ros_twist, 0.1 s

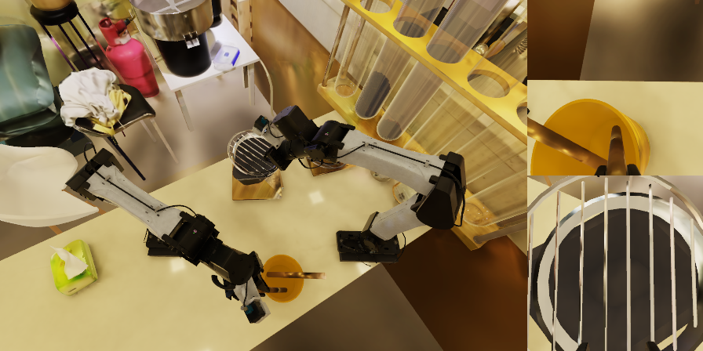R 217 20 209, 33 51 -80, 83 -56 -1, 34. L -158 30 177, -34 -61 -71, -57 74 -36, 13. Camera -192 38 858, 46 0 -89, 2 -100 1

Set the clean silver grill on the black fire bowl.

right_twist: {linear: {x: -0.061, y: -0.095, z: 0.055}, angular: {x: -0.08, y: 0.08, z: 0.02}}
right_gripper: {position: 0.033}
left_twist: {linear: {x: -0.002, y: 0.002, z: -0.007}, angular: {x: 0.00, y: 0.00, z: 0.00}}
left_gripper: {position: 0.038}
